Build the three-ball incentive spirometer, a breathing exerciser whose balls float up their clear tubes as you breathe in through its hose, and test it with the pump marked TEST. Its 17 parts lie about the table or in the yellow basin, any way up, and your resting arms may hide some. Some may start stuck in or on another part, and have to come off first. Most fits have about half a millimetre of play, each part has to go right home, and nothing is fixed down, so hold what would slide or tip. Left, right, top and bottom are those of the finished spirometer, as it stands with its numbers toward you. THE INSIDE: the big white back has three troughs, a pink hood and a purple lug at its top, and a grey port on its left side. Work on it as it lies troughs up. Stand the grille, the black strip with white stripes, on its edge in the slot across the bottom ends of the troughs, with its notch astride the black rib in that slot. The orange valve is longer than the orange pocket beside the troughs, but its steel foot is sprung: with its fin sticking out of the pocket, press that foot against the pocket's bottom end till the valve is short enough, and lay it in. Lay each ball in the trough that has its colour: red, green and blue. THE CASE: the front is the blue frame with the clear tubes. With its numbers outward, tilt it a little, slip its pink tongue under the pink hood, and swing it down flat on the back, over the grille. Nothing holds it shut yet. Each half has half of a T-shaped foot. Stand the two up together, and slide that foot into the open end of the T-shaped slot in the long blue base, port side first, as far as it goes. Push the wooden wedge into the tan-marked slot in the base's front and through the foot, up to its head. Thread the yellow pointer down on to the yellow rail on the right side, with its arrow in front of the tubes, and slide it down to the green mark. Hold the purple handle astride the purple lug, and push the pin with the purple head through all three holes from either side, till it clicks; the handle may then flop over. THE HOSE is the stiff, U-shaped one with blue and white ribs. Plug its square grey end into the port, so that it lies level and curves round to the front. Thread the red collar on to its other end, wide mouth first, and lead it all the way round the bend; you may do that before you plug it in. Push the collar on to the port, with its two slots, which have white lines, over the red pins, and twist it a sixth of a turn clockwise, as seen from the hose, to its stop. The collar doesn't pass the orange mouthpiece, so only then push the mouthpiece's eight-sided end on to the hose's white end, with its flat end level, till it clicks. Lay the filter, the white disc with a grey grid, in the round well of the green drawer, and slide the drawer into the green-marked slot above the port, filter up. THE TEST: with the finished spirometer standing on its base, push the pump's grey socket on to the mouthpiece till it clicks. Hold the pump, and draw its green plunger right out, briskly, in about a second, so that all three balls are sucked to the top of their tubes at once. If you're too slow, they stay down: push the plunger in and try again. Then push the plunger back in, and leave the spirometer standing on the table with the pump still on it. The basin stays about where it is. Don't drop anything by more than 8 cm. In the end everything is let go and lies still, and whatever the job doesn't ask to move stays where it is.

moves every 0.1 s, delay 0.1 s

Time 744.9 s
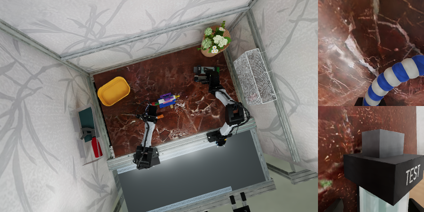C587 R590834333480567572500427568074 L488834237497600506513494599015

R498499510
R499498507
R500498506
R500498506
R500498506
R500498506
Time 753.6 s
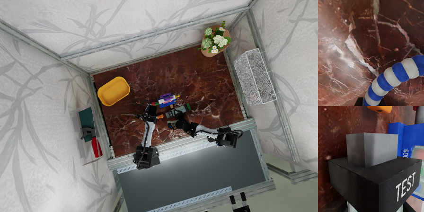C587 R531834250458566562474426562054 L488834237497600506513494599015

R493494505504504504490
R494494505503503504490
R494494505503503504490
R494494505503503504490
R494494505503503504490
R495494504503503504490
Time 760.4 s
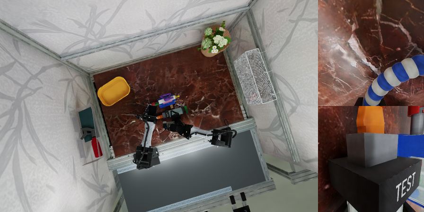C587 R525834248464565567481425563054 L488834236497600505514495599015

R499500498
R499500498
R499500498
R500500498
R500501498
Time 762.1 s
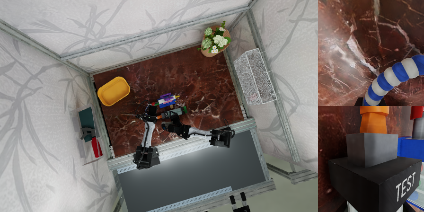C587 R523834248467567567479426564054 L487834236497600506514495599015

R487501496
R488501496499499503490
R491501497499499503490
R492501497499499503490
R492501497499499503490
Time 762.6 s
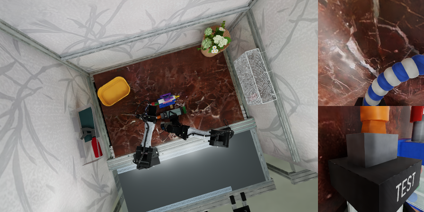C587 R522834247468566567479426563054 L487834237496600506514494599015

R492501497499499503490
R492501497498498503490
R492501497498498503490
R493501497498498503490
R493501497498498503490
R493501497499498503490
R493501497499498502490
R493501497499498503490
R493501497499498503490
R493501497498498503490
R493501497498498503490
R493501497499498503490
R493501497499499503490
R493501497499498502490
R493501497498498503490
R493501497498498502490
R493501497499498502490
R493501498499498502490
R493501497499498502490
R493501497498498503490
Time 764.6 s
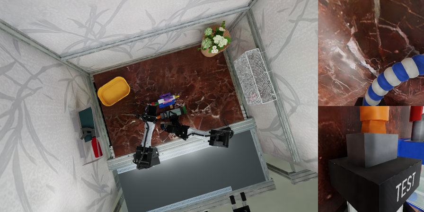C587 R522834247468566568480425563054 L487834237496600506513494599015

R493501497498498503490
R493501497498498502490
R493501497499498503490
R493501497499498502490
R493501497499498503490
R493501497498498502490
R493501497498498502490
R493501497498498503490
R493501498499498503490
R493501497499498503490
R493501498499498503490
R493501497499498503490
R493501497498498502490
R493501497498498503490
R493501497499498503490 L502500500
R493501497499498502490 L504500501
R493501498499498503490 L504500501
R493501497498498503490 L505500502
R493501497498498503490 L506500503
R493501497499498503490 L507500503
R493501498499498503490 L507500503
R493501498499498503490 L507500503
R493501497498498503490 L507500503
R493501497498498503490 L507500503
R493501497499498502490 L507500504
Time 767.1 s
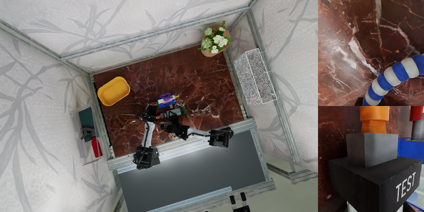C587 R522834247468566568480425563054 L487834236495600506513495599015

R493501497499498503490 L507501504
R493501497499498502490 L507501504
R493501497498498503490 L507501504
R493501497498498503490 L507501504
R493501497498498502490 L507501504
R493501498499498502490 L507501504
R493501497499498502490 L507501504
R493501497499498503490 L507501504
R493501497498498503490 L507501504
R496502499499499504490 L504501502
R499502501499500505490 L501500501500500499490
R499502501499500505518 L501500501500500499514
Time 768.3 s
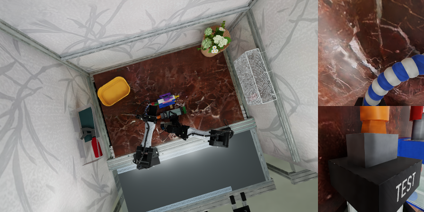C587 R522834247468566568480425563054 L487834236495600506512495599015

R499503501499500505518 L501500501500500499514
R500502501499500504514 L500500501500500500511
R508507500 L489501500500499505500
R511509500498500497500 L485502498499498506500
R511509500498500497500 L486502498499498506500
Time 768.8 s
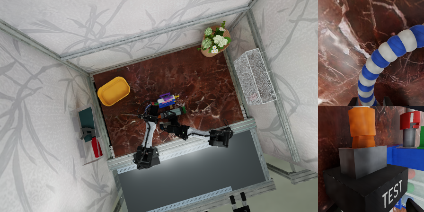C587 R518832247463564568485424563071 L492833237501600506514494599027

R511509500498500497500 L487502498499499506500
R510508500499500496500 L489502498499499505500
R511501495499500496500 L493495497499499503500
R511493490 L497488496
R515485484 L500477496
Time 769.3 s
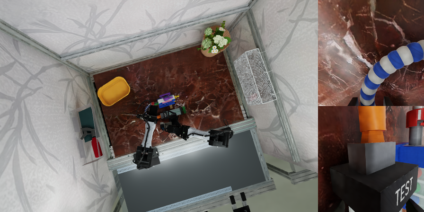C587 R520834247463565566484425564071 L489833237496600506513494599027

R517476479 L502466498
R522472477500500499515 L502460498
R528474479500501498515 L503459496
R541485488496502495508 L502469488500505500540
R549495494493502494500 L501479481501509500540
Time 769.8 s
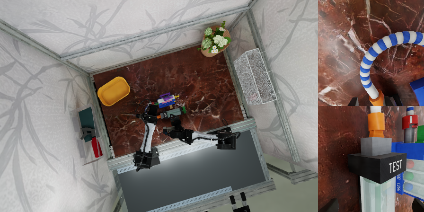C587 R525826238461566563483427566085 L489821238496600508513492599037

R555501498490502493500 L501485477503512501535
R555505500485500493500 L501492476505516501515
R553505503482499493500 L503496479507519501508
R543505502484498493500 L504499485506518501500
R539507501481495492500 L506499491509521501500
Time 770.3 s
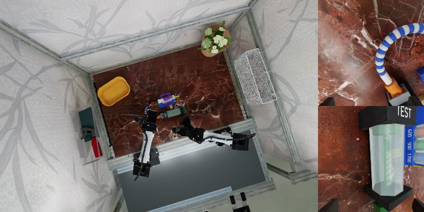C587 R543825238464576554483438577085 L487816230496599514525487596081

R538509502478493491500 L507499493511523501500
R536510509475493491500 L508500492513526501500
R531509510474491491500 L508498494515527500500
R517507511473489492500 L509499497515528500500
R504503515472488494500 L510499499515528500500
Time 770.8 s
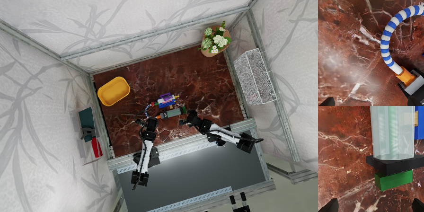C587 R556828245471590532481462591085 L487816224499596527548477585081

R490502518473488495500 L512499500514527500500
R485502519474489496500 L513499501513526499500
R484501512478489497500 L513499503512522499500
R493499501484491498500 L513499503512523499500
R502498490489493498500 L513499503514525499500
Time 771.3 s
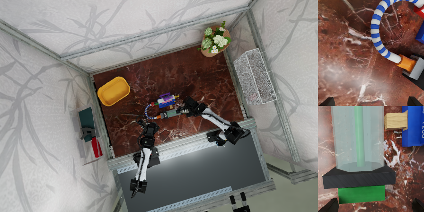C587 R550829258473596506475487596085 L487816222506592539568468566081

R507498486492495497500 L514499503515527498500
R506498489494496498500 L515498504516529498500
R504497492495497498500 L515497506516529499500
R503497494496497499500 L516497507517530499500
R503498495497498499500 L517496508518530499500
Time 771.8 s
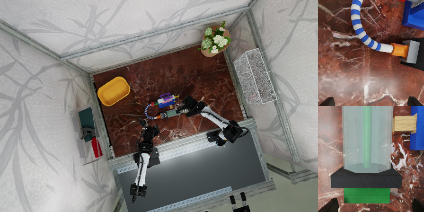C587 R551829256474597499471493595085 L488818220517587547583462540081

R503500497 L517496509518530499500
R503501498 L518495510519530498500
L519495511519531498500
L519495511520531498500
L520494512520532499500
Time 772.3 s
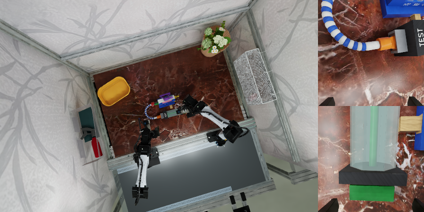C587 R552828255475597496469496595085 L490820221531580552591459509081

L520493513521532499500
L521493513521532498500
L521494513521532498500
L521494513521532498500
L521494514522532498500
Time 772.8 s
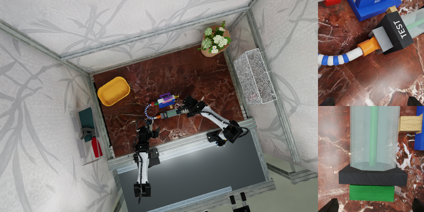C587 R552828255475597496469496595085 L492822224546573551589461476081

L521493515523532498500
L521493515523532498500
L521493515523531497500
L521491517524531497500
L520488520525531497500
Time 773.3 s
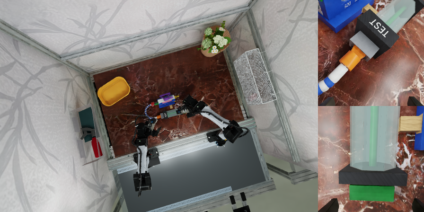C587 R552828255475597496469496595085 L496826227561567543576466445081

L520485524526531497500
L520485525526531496500
L521488524525530496500
L521490521523529495500
L518489515520523495500
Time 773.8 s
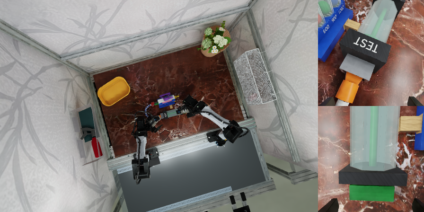C587 R552828255475597496469496595085 L500828236572561532555477420081

L517489513517520495500
L517489509515517494500
L517491509512515494500
L516492507510514494500
L516492507509513494500
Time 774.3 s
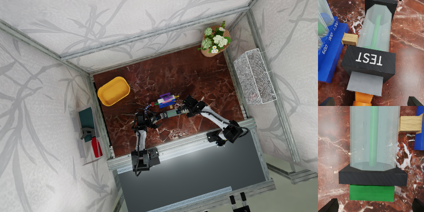C587 R552828255475597496469496595085 L502828241577558527541489409081

L515492508509512494500
L515493506508512494500
L514493502506510494500
L513492500505508493500
L512491498504507493500
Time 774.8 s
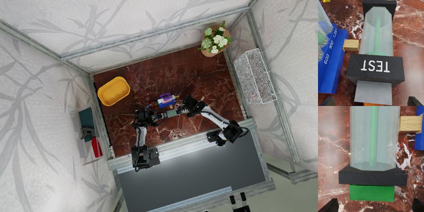C587 R552828255475597496469496595085 L504829245578557524533494406081

L512491498504506493500
L511492498503506493500
L511491499503505493500
L510492499503504494500
L507493500503503495500
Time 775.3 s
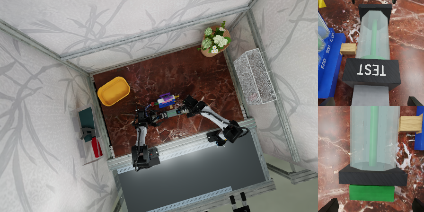C587 R552828255475597496469496595085 L505828244581555522530494405081

L504495501502502497500
L501498501
L500499501
hold
hold
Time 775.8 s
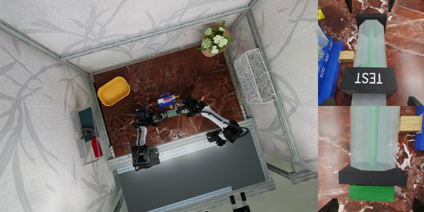C587 R552828255475597496469496595085 L507826244583551521528495404081

hold
R498503497500502498500 L504503502500501499500
R496507495499504497500 L509505504499502498500
R497506495500504497500 L509504504
R496508496500502498500 L510503504
R495508497 L509502504
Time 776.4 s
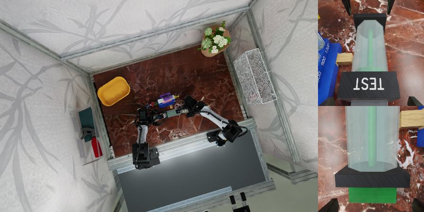C587 R552830255477597496473498596085 L509828245584550519525495403081

R495510497 L509503504
R496509497 L506504502
R496509496 L505505501
R496510495 L505507501
R496512495 L506509500
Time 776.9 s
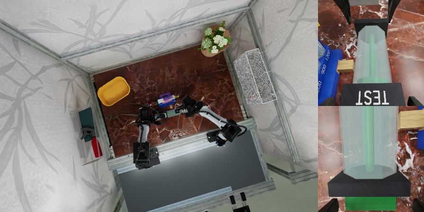C587 R551832255477597497474497597085 L512828247585549519524497403081

R496512495 L506510499497498501500
R497509496 L503508498497498501500
R498506496 L501508498497498501500
R498504495 L498508497497498502500
R499504495 L498508496497498502500
